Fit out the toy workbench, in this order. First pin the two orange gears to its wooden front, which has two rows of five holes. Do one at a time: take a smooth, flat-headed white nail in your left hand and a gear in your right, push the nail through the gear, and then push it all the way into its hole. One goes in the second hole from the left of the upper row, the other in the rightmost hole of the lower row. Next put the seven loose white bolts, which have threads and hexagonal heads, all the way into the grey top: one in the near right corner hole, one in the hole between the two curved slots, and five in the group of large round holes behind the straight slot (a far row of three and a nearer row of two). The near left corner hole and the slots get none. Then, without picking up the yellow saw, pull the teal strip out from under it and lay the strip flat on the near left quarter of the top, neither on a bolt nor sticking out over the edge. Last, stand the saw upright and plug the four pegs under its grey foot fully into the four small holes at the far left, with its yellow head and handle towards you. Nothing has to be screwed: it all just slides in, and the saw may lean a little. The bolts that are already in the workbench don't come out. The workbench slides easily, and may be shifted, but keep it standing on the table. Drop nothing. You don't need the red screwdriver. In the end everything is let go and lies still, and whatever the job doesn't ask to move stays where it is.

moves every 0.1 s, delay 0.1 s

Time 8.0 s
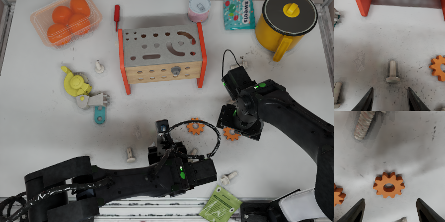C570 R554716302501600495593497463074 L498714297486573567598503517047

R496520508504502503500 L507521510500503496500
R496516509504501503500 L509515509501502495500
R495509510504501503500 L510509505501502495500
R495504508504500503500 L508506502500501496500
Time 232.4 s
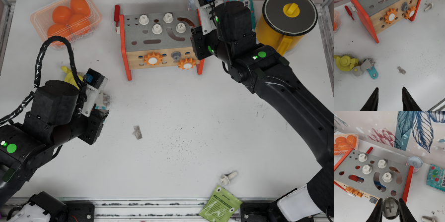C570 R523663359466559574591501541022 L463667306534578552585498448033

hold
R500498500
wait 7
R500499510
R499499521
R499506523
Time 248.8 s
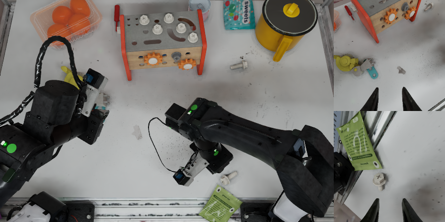C570 R538708276530591472448541575032 L463667306534578552585498448032

R512492482492498495500
R512492482492499494500
R512492482492499494500
R512491482492499494500
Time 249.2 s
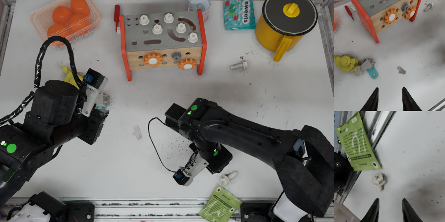C570 R538708276530591472447540575032 L463667306534578552585498448032

R512491482492499494500
R512491482492499494500
R512491482492499494500
R512491483492499494500
R513491484492499494500
R513492486493500494500
R513493488494500494500
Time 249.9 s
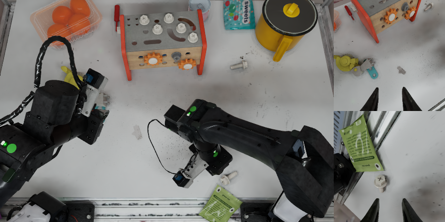C570 R538708275530591470447542574032 L463667306534578552585498448032

R512493489494499495500
R512493489495499495500
R512493489495499495500
R512493489495500495500
R511492490495500495500
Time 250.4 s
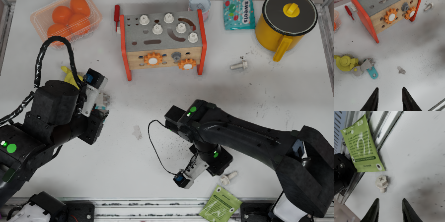C570 R538708275530590469447543573032 L463667306534578552585498448032

R511492490495500495500
R511492490495500495500
R511492490495500495500
R511492490495500495500
R511492491495500495500
R510493492496499495500
R507494494497499496500
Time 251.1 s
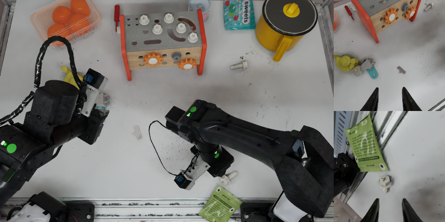C570 R539707273532589467448545572032 L463667306534578552585498448032

R506495495498499497500
R505496496498499498500
R504496496
R504496496
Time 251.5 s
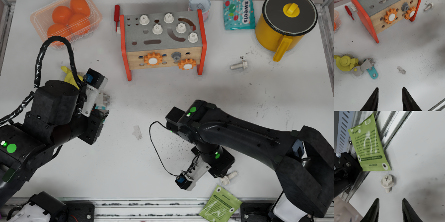C570 R539707273533589467448546572032 L463667306534578552585498448032

R504496496
R504496497
R504496497
R504497497
R503497497
R503497498
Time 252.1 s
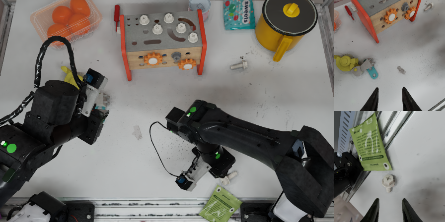C570 R540707272534588466448547572032 L463667306534578552585498448032

R503497498
R503497498
R503497498
R503497498
R502498498
R502498499
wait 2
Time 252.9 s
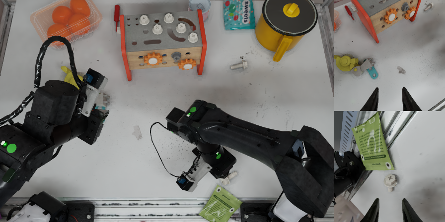C570 R541706272534587466449548571032 L463667306534578552585498448032

hold
R503510495
R505522491
R506530489
R501532492503501503500
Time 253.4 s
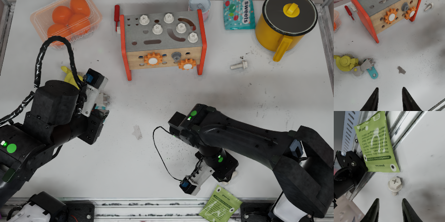C570 R544710268538585463450552569032 L463667306534578552585498448032

R497528497504502504500
R495524499504502504500
R493516502504502504500
R493511503504502503500
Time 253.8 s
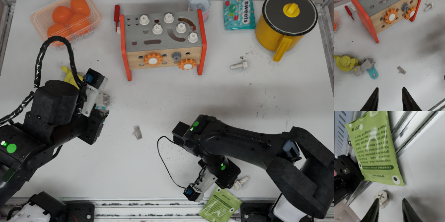C570 R546716266537586464448551569032 L463667306534578552585498448032

R493507503503502502500
R494506503503503502500
R495505502502503501500
R496505502502503501500
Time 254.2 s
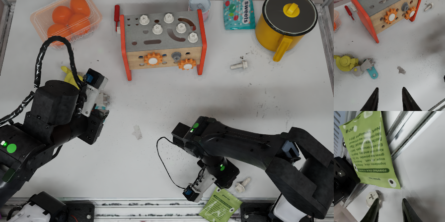C570 R545717266536587465448549569032 L463667306534578552585498448032

R496504502
R496504502
R497504502
R497504502
R497504502
R497504502
R497504502
R497504502
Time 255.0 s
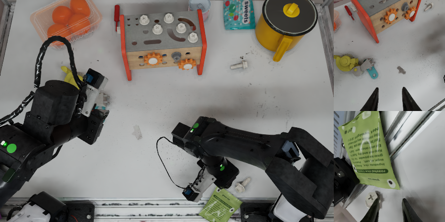C570 R544718266535587465448549570032 L463667306534578552585498448032

R498503502
R499502501
hold
hold
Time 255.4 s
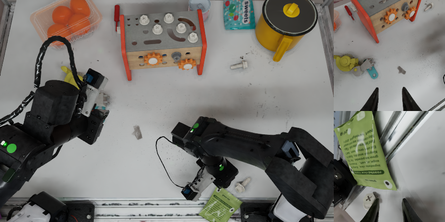C570 R544718267534588466448548571032 L463667306534578552585498448032

hold
R500501500500500500467
R500501500500500500467
R500501500500500499487
hold
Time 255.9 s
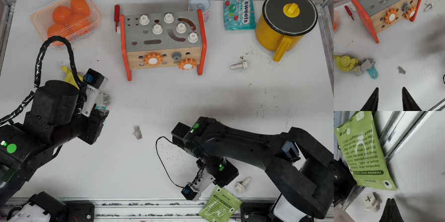C570 R544718267534588466449547571000 L463667306534578552585498448032

hold
hold
hold
hold
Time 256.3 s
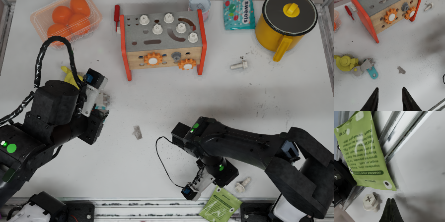C570 R544718267534588466449548572000 L463667306534578552585498448032

R497485504501500500500
R494470507502500501500
R487457520516512506500
R484449531531523510500
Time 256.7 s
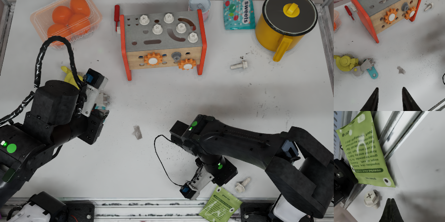C570 R541714269532589468450545574000 L463667306534578552585498448032

R483448541539534513500
R481451549541541515500
R478458555538545518500
R474461560537547521500
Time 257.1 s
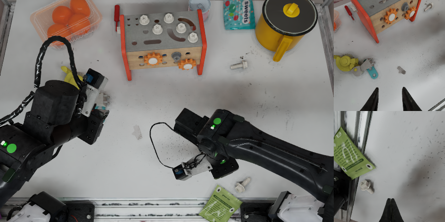C570 R536699280513599496475507597000 L463667306534578552585498448032

R471461564535547525500
R469458567534546529500
R468457568532544531500
R469455567531543533500
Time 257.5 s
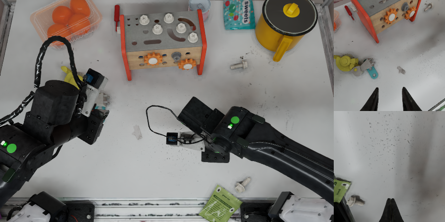C570 R530692294499598522518479596000 L463667306534578552585498448032

R468454567529540534500
R468452566528538535500
R469450565526535535500
R470449564525533535500
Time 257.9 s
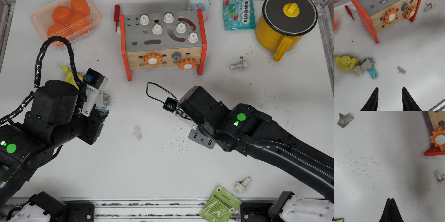C570 R523686308488589543555470578000 L463667306534578552585498448032

R472450562523531533500
R474453560522529532500
R475454558521526531500
R477454556520524530500
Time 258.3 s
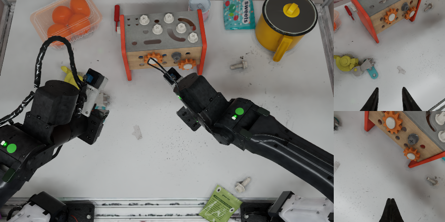C570 R517680320482579559578475557000 L463667306534578552585498448032

R478452555519522529500
R480451553519521528500
R481452551518519526500
R483453549517518524500
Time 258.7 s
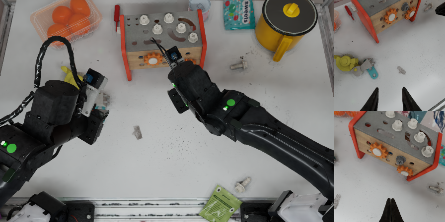C570 R511675332479569569590486541000 L463667306534578552585498448032

R485454547516517522500
R486455546515515521500
R488456544514513517500
R489457544512511514500
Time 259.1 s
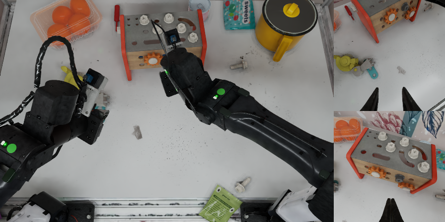C570 R506670341479562575595495530000 L463667306534578552585498448032

R489459543511509511500
R491461541510508508500
R493466538509508506500
R495470536508507505500
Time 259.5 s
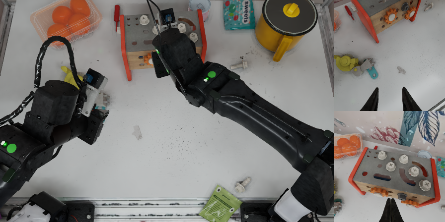C570 R502664351479558579597499526000 L463667306534578552585498448032

R496474534507507505500
R498476534507507504500
R499479533507507504500
R499482532507506504500
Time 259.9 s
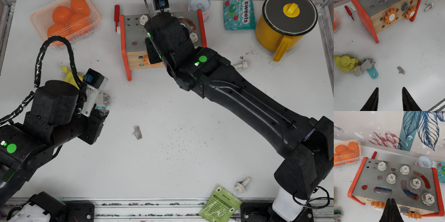C570 R499663359481558579597499524000 L463667306534578552585498448032

R501486529507506504500
R501487528507505504500
R501487527507505504500
R500485527508504505500
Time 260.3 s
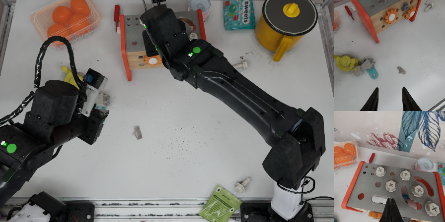C570 R498666364483559579598499522000 L463667306534578552585498448032

R501482522508503505500
R502480518508503505500
R501476516509503506500
R500475515509502506500
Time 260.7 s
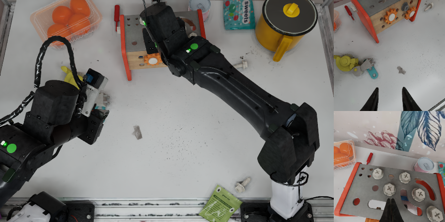C570 R499668366485560579598498521000 L463667306534578552585498448032

R500475515509502505500
R499475514509502505500
R500475515509503505500
R500475515509503506500
R500475515509503505500
R500476514509503505500
R500476514509503505500
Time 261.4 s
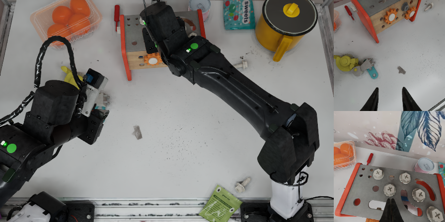C570 R498667366484560579598499521000 L463667306534578552585498448032

R500476514509503505500
R501476514509503505500
R501476514509503505500
R501478513508503505500
R501479513508503504500
R501479513508503504500
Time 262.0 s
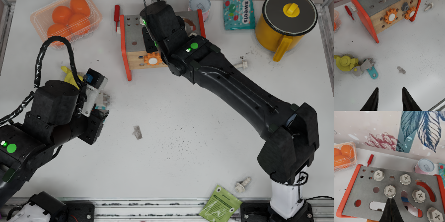C570 R498666367484559579598499521000 L463667306534578552585498448032

R501480513507502504500
R502482512507503504500
R502483512507503504500
R502483511507502504500
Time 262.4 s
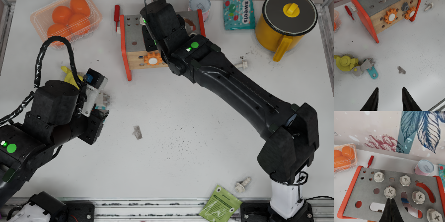C570 R498665367484558580598500520000 L463667306534578552585498448032

R501483511507502504500
R502483511507502504500
R502484511507502504500
R501484511506502504500
R501484510506502503500
R501484510506502503500
R501484510506502503500
R501484510506502503500
R501485510506502503500
R501486509506502503500
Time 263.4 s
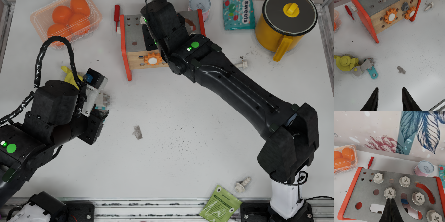C570 R498664368483557581598500520000 L463667306534578552585498448032

R501489508505502502500
R501491506504501502500
R501493505503501501500
R501493505503501501500
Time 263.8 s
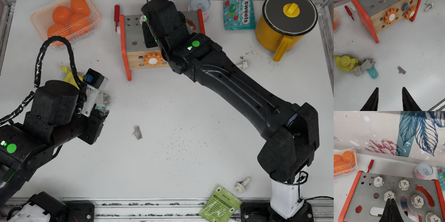C570 R498663369483555582598501519000 L463667306534578552585498448032

R501493504503501501500
R501493504503501501500
R501494504503501501500
R501493504503501501500
R501493504503501501500
R519492503493511507522
R536491501482521512522
R559501498474533517530
R575520492468541518515
R577543483465542515508
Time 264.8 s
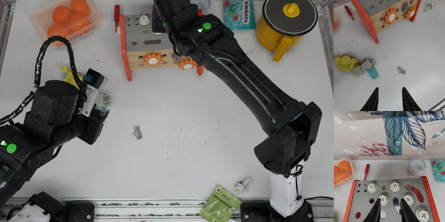C570 R512656372493564577598518493035 L463667306534578552585498448032

R571555480466542513500
R560554477470538511500
R552545478475536509500
R544534481481532508500
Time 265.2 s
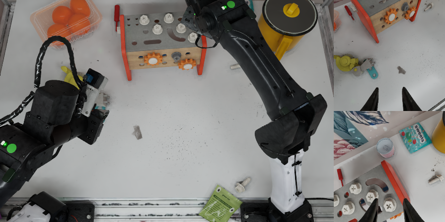C570 R532671368511584554584521451035 L463667306534578552585498448032

R538528484484530507500
R534526485486527505500
R530524487488525504500
R527524487489522503500
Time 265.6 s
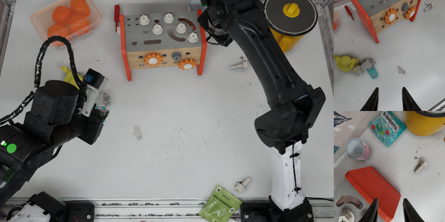C570 R543678367518590540566519427035 L463667306534578552585498448032

R526522487490521502500
R523520488491519502500
R521519489492518501500
R519518489492517501500
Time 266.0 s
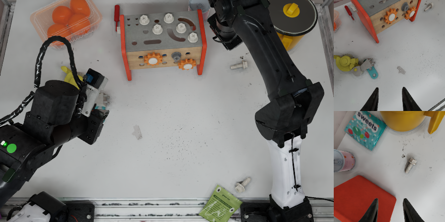C570 R550684365522593529551515415035 L463667306534578552585498448032

R518517490492516501500
R517517490492515501500
R517517490492514500500
R516517489492513500500
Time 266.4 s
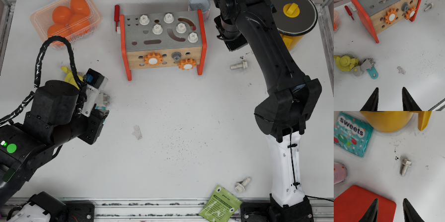C570 R554688365524594523538512408035 L463667306534578552585498448032

R515517489492512499500
R514516488493512499500
R513515489493511499500
R512515489493511499500
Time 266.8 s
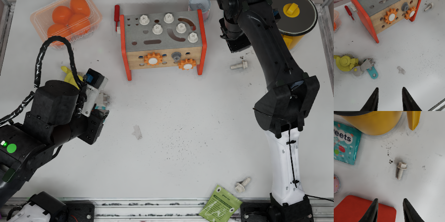C570 R558692365526595517528510405035 L463667306534578552585498448032

R512517489493510499500
R511517489493510499500
R510516488493509499500
R509517488492508498500
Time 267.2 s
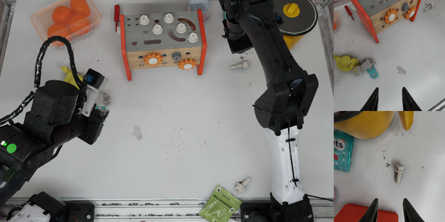C570 R560696365526596513520508402035 L463667306534578552585498448032

R508518488492508498500
R507517488493507498500
R507514488493507499500
R507513488494506499500
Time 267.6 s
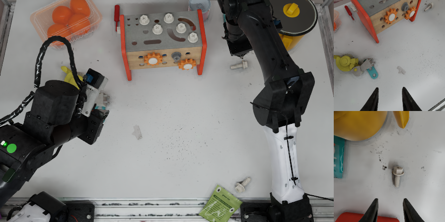C570 R561700365527596509515506401035 L463667306534578552585498448032

R506515488493506498500
R505517488494504498500
R504518489494503498500
R504516489495502498500
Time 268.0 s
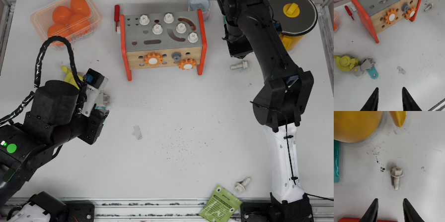C570 R561704364528596506512503401035 L463667306534578552585498448032

R504511492497502499500
R504507492497502499500
R504501492498502499500
R504497493
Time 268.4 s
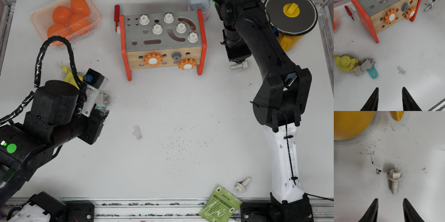C570 R561707364528596505511502401035 L463667306534578552585498448032

R504497492497502499500
R504496491497502499500
R504496491497501499500
R505497490497501499500
